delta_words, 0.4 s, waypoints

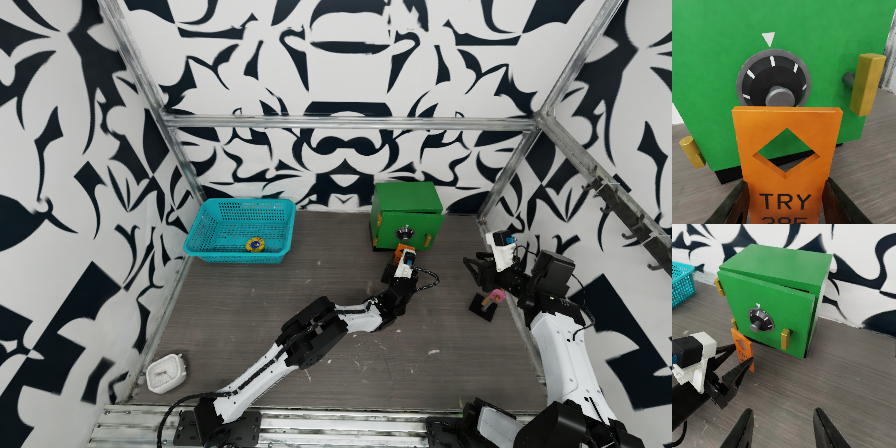R 372 620 412, -37 43 82, 91 2 40, 42. L 224 776 511, 26 10 96, 96 9 -27, 51. Camera 873, 1 76 65, 100 -1 0

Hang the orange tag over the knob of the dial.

R right 0 tipaway 0 open 1 L left 2 up 7 away 4 tipaway 1 ccw 1 tipright 1 close 7
